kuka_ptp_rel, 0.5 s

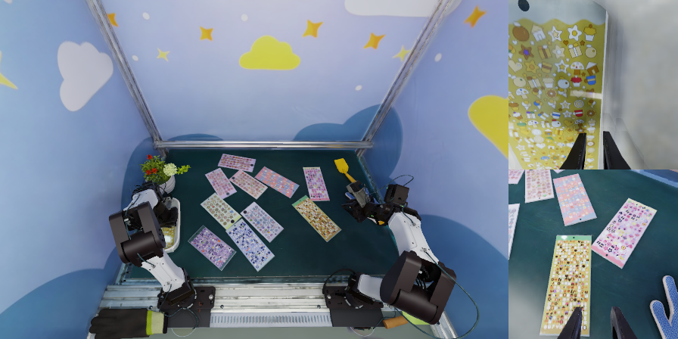R joints -26 73 49 -38 -41 -50, 304 -322 151, 61 44 -66, 58 -82 -1, 28. L joints 25 102 63 -53 3 15, 272 418 27, 1 -8 -100, 17 -98 8, 17. Camera -123 65 893, 64 -1 -77, 0 -100 1

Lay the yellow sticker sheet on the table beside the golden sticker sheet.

R: GRIP(27.7)
L: PTP_REL {A1 0.28, A2 0.23, A3 0.21, A4 -0.19, A5 0.39, A6 0.26}
L: GRIP(10.0)
